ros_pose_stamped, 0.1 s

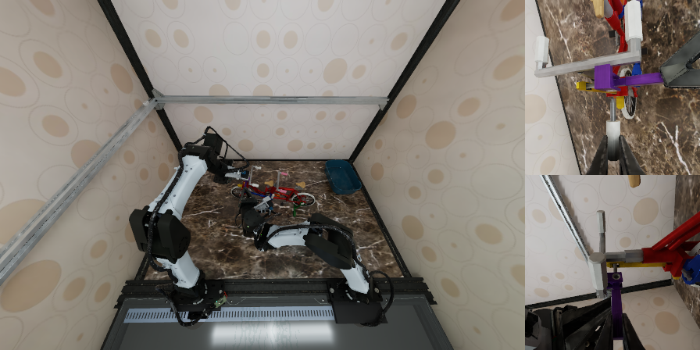R 348 130 214, 98 17 7, 2 25 -97, 10. L 402 180 238, 33 -38 -86, -88 21 -43, 11. Camera -55 63 793, 65 -1 -76, -1 -100 1
right_pose: {position: {x: 0.3478, y: 0.1295, z: 0.2137}, orientation: {x: -0.464, y: 0.501, z: -0.400, w: 0.612}}
right_gripper: {position: 0.0095}
left_pose: {position: {x: 0.4020, y: 0.1800, z: 0.2385}, orientation: {x: -0.571, y: 0.778, z: -0.261, w: 0.021}}
left_gripper: {position: 0.0109}

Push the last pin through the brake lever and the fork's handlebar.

right_pose: {position: {x: 0.3478, y: 0.1295, z: 0.2136}, orientation: {x: -0.463, y: 0.500, z: -0.400, w: 0.612}}
right_gripper: {position: 0.0000}
left_pose: {position: {x: 0.4032, y: 0.1759, z: 0.2357}, orientation: {x: -0.575, y: 0.776, z: -0.256, w: 0.021}}
left_gripper: {position: 0.0000}
